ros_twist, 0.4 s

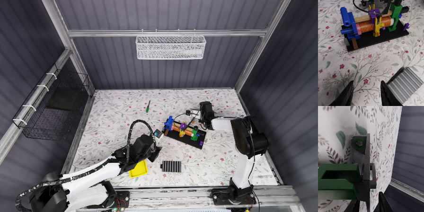R 486 -248 55, 77 -20 -61, 60 -10 79, 31. L 219 64 123, 56 -53 -64, -69 -73 0, 42. Camera -123 62 872, 63 -1 -78, -2 -100 0

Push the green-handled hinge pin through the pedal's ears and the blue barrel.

right_twist: {linear: {x: -0.034, y: 0.006, z: 0.018}, angular: {x: 0.02, y: 0.02, z: -0.02}}
right_gripper: {position: 0.032}
left_twist: {linear: {x: 0.107, y: 0.028, z: -0.026}, angular: {x: 0.09, y: 0.10, z: 0.20}}
left_gripper: {position: 0.043}
